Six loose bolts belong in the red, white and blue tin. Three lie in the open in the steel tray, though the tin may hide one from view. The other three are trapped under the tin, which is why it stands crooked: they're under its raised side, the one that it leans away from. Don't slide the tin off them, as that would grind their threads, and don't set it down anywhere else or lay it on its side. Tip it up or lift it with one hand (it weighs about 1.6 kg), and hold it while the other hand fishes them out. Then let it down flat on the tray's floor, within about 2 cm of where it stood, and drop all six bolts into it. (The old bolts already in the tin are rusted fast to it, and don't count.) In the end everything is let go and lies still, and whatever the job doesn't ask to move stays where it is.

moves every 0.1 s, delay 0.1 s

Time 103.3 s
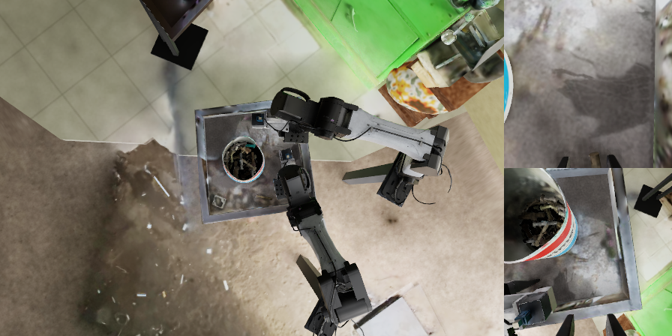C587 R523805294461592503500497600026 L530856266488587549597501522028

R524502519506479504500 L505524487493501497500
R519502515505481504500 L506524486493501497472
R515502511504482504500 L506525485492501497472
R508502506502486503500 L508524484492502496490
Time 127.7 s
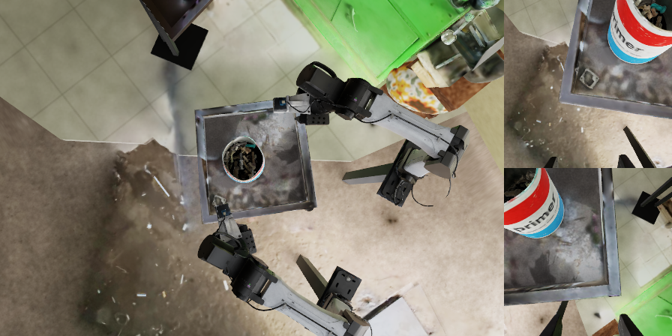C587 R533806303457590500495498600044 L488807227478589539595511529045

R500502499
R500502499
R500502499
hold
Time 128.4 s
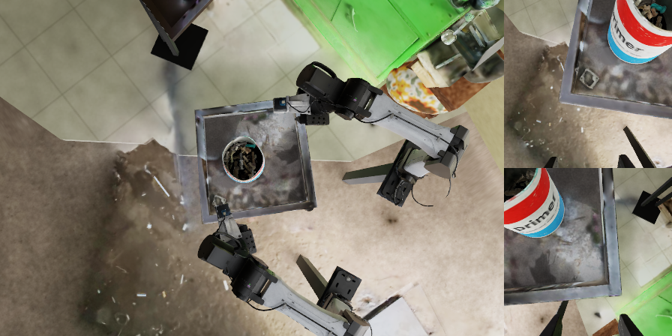C587 R534806303457590500494498600044 L488807227478589539595511529045

done
